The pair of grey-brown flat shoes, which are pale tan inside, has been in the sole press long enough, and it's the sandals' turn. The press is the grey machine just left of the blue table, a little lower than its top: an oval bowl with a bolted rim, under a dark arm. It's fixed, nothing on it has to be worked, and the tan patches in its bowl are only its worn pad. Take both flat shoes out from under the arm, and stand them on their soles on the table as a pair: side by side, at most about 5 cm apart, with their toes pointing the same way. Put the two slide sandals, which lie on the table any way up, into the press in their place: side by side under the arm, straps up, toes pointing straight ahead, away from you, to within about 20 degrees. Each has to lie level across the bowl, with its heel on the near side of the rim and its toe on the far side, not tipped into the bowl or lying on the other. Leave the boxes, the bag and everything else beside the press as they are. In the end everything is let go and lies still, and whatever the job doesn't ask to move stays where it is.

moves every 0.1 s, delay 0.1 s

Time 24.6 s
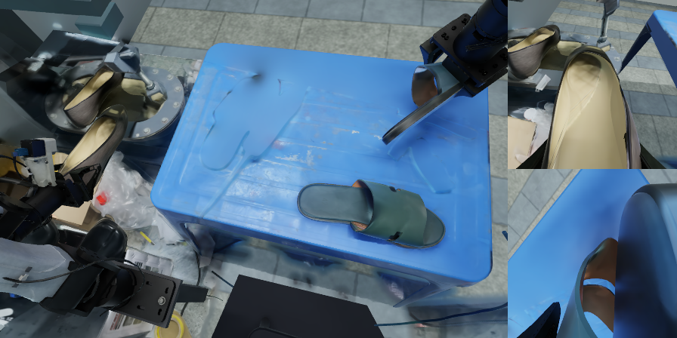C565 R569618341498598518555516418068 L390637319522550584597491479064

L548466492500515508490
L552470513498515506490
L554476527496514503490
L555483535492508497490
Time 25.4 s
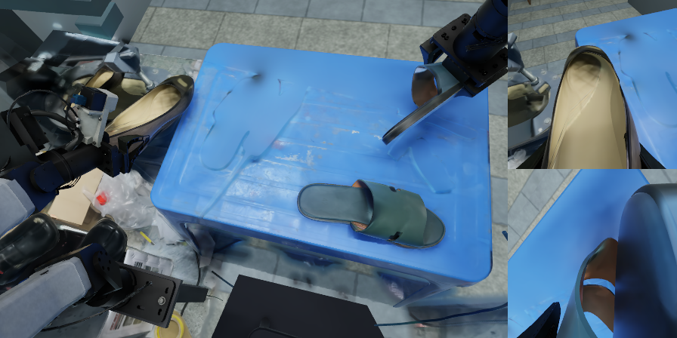C565 R569618341498598518555516418068 L428619329542555572584505447064

L556490527500481493490
L557495522500478493490
L555504519498475493490
L549511519499475495490
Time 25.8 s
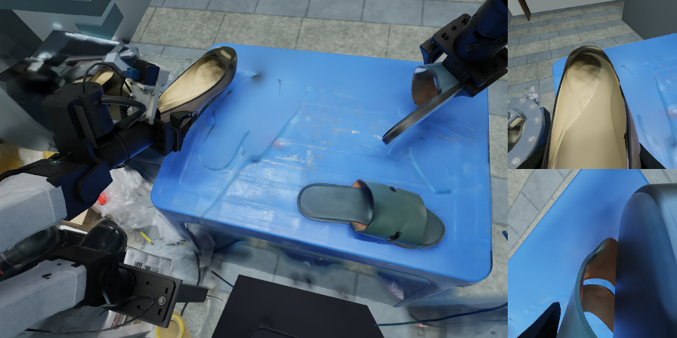C565 R569618341498598518555516418068 L454613335544548576586504448064

L544507523502475496490
L537510522505478497490
L533515519505481497490
L527525513504485498490
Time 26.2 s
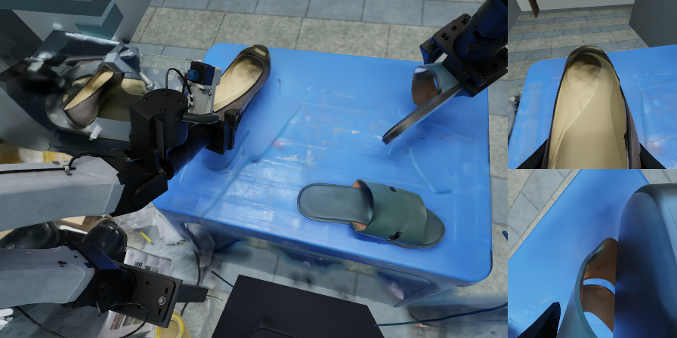C565 R569618341498598518555516418068 L473618337537546581591501458064

L526530510503488499490
L517529509502490500490
L510527509502491500490
L503520509502492500490
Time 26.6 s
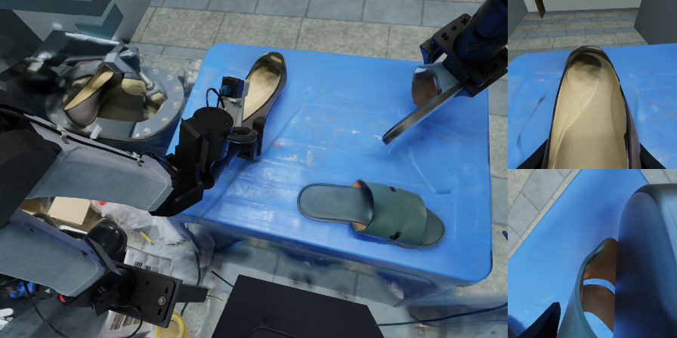C565 R569618341498598518555516418068 L481628338533544584593501463064

L501518508501493501490
L501512506501495501490
L502509506502495500490
L502506506502496500490
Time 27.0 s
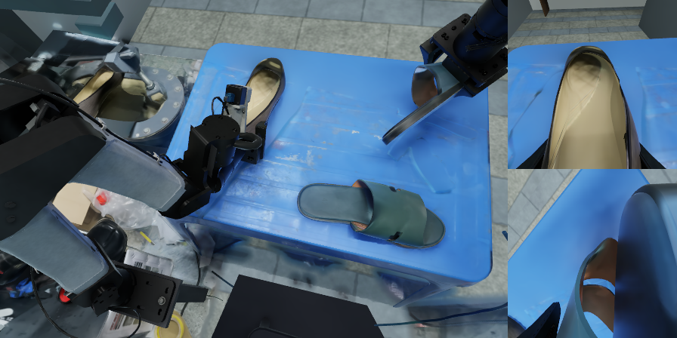C565 R569618341498598518555516418068 L481632338530543585594501466064

L501506505501496501490
L501506505501496501490
L501505505501496501490
L501505505501496501490
L501505505501496501490
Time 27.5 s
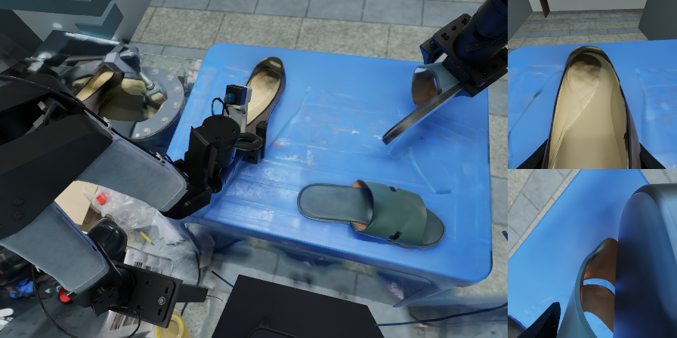C565 R569618341498598518555516418068 L481633339530543585594501466064

L501503504501496500490
L500502502
hold
hold
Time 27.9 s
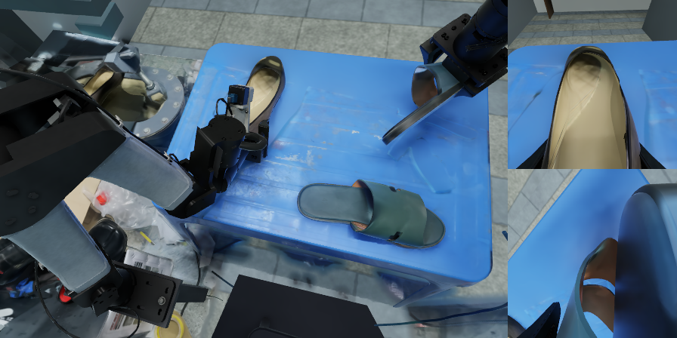C565 R569618341498598518555516418068 L482633339528542586595501469064

hold
hold
hold
hold
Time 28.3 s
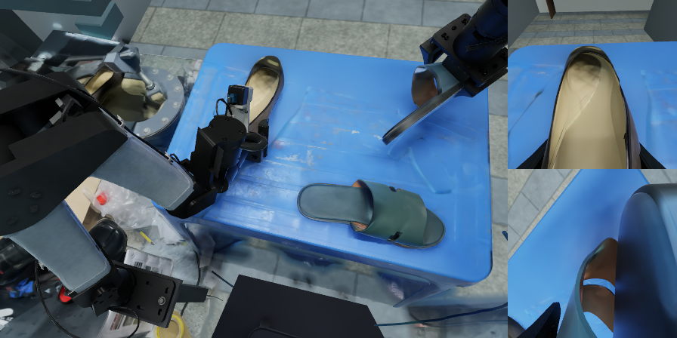C565 R569618341498598518555516418068 L482633340527542587595501470064

R497500501502500502490 L501501500500501501529
R494500501504499504490 L501501500500501501529
R486496501511498510490 L500497498500501501524
R479486502518496515490 L498496495
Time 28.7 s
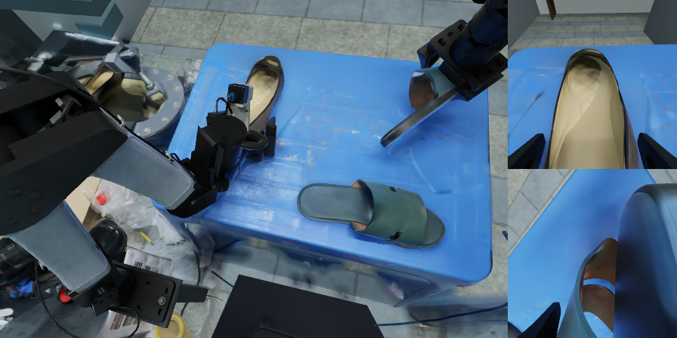C565 R568622341497598520555518418068 L482633340527541587596501470091

R470474501524495521490 L497487491
R464468501528494525490 L497475489
R461471500528493528490 L498458488499501499500
R460477497526492530490 L497452487498500499500
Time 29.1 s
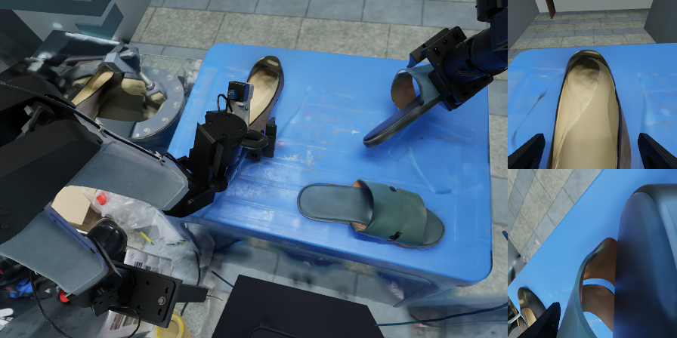C565 R560619344478586546552550431068 L482629338526544586595503470091

R461481495524492530490 L505446489498502498500
R462482494523491530490 L515441493499504496500
R463480494522491528490 L530447493498510496500
R464478493521491527490 L543454492498515497500
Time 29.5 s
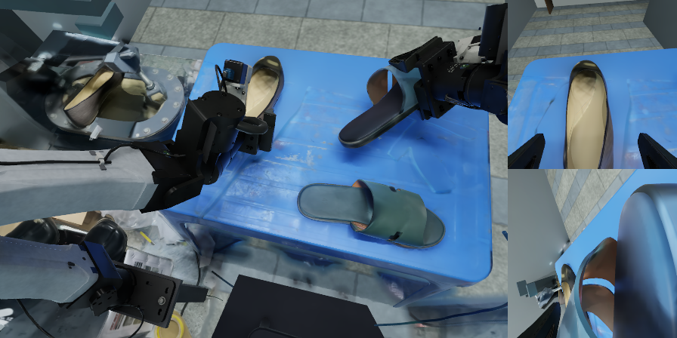C565 R549617345455558568539581456068 L483614335526548583594505468091

R465479493519491526490 L555464490497521498500
R465484494517491525490 L560470488496524499500
R464496493512490523490 L563481486496528501500
R465510492508490522490 L564492484496531503500
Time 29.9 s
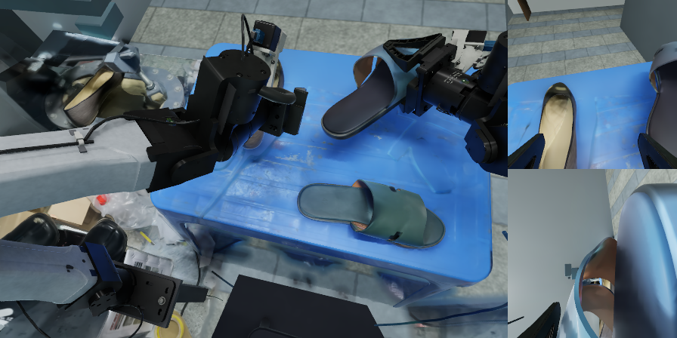C565 R542607346441520578519598490068 L499601334541548577588501453091

R472513493503492517490 L559499482496532504500
R480511495500493513490 L555501482496531504500
R487506496499495508490 L541501484497525503500
R491502498499497505490 L531501485498520502500
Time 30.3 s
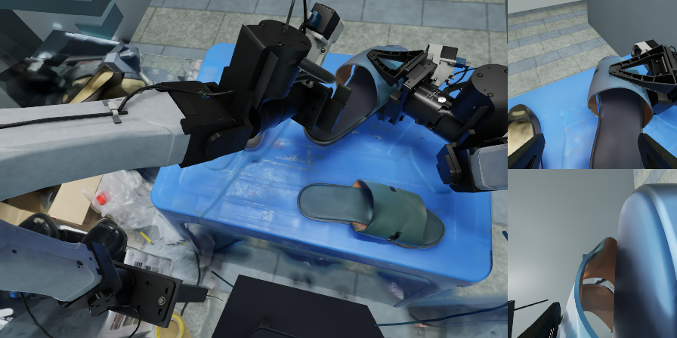C565 R535609345434503575503600499068 L517599332558552563573501432091

R492501499499498503490 L517503487498514502500
R493501499500498502490 L510503490499510502500
R493501499 L506504492499508502500
R493501499 L505504493499506502500
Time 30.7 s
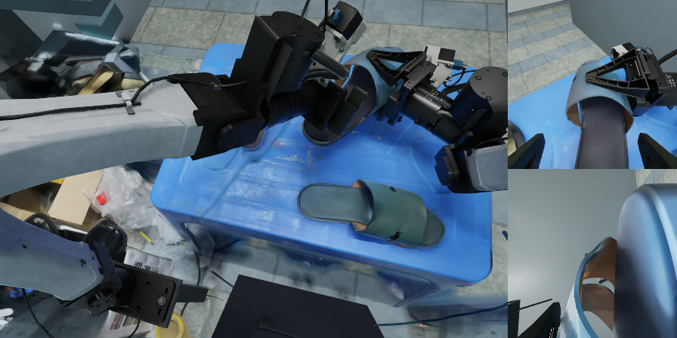C565 R534609345433502575501600498068 L522598330564552557566501425091

R494502499 L504503494499505502500
R497500500 L504503494499505501500
L503502495499504501500
L502502496499503501500
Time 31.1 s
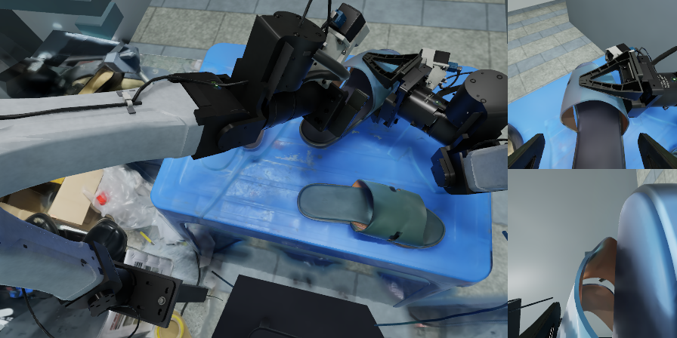C565 R533610344432502574500600497068 L523599329565553555564501423091

R500498501 L501501498
R500498501
hold
hold
